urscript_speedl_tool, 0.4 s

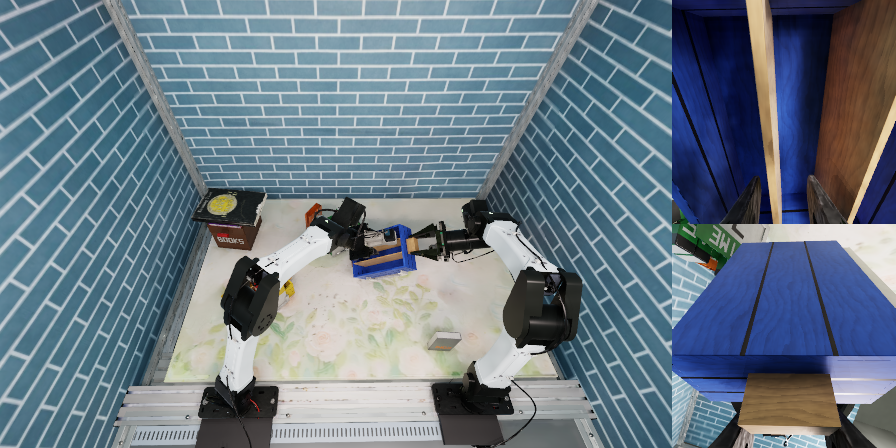R 227 658 480, -93 35 11, 1 34 -94, 44. L 126 723 514, 66 71 24, 2 31 -95, 33. Camera 895, 1 76 65, 100 -1 0

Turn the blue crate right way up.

speedl(in_tool([0.000, 0.000, 0.000, 0.00, 0.00, 0.00]), a=5) # right
rq_move(255) # right
speedl(in_tool([-0.001, 0.001, 0.005, 0.00, 0.00, 0.00]), a=5) # left
rq_move(255) # left
